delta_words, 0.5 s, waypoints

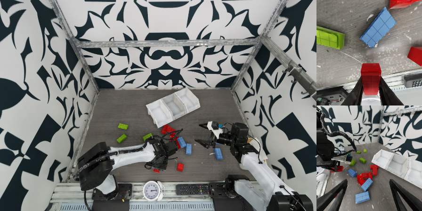R 213 682 341, -89 23 39, 40 0 92, 89. L -7 824 213, 1 100 0, 97 -1 -25, 31. Camera 884, 0 79 61, 100 1 0

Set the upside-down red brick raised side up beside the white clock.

R down 1 near 1 tipaway 0 open 1 L left 4 down 2 near 2 tipleft 1 close 11
